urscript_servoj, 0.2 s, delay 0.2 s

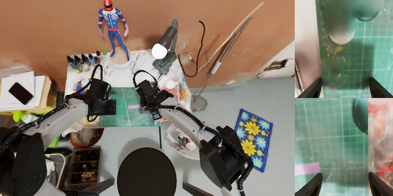R joints 40 136 109 -48 8 38, 412 1 16, 28 5 -96, 2 -100 -5, 75. L joints -13 113 70 -34 -2 -17, 394 228 15, 25 -2 -97, 7 -100 3, 75. Camera 156 14 712, 41 2 -91, 5 -100 0
servoj([0.6904, 2.3785, 1.9025, -0.8425, 0.1390, 0.6596]) # right
rq_move(52) # right
servoj([-0.2231, 1.9654, 1.2264, -0.5849, -0.0416, -0.2880]) # left
rq_move(51) # left

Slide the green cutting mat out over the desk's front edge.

servoj([0.7134, 2.3218, 1.7808, -0.8221, 0.0251, 0.6323]) # right
servoj([-0.2987, 1.9016, 1.1321, -0.5954, 0.0219, -0.4075]) # left
rq_move(52) # left
